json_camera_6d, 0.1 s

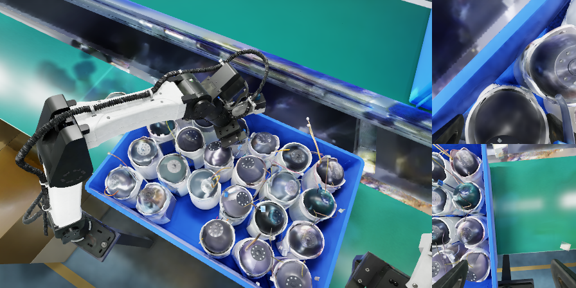R 287 227 407, 25 3 97, 84 49 -23, 91. L 59 -48 697, 47 25 84, 27 87 -41, 92. Camera 735, 0 -43 -90
{"right": {"position": [0.287, 0.227, 0.407], "rotation": [0.482, -0.871, -0.097, 0.840, 0.491, -0.233], "gripper": 0.091}, "left": {"position": [0.059, -0.048, 0.697], "rotation": [0.838, -0.423, -0.345, 0.271, 0.871, -0.409], "gripper": 0.092}}

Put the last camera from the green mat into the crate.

{"right": {"position": [0.287, 0.227, 0.407], "rotation": [0.482, -0.871, -0.097, 0.840, 0.491, -0.233], "gripper": 0.091}, "left": {"position": [0.054, -0.050, 0.687], "rotation": [0.848, -0.418, -0.325, 0.272, 0.870, -0.411], "gripper": 0.094}}
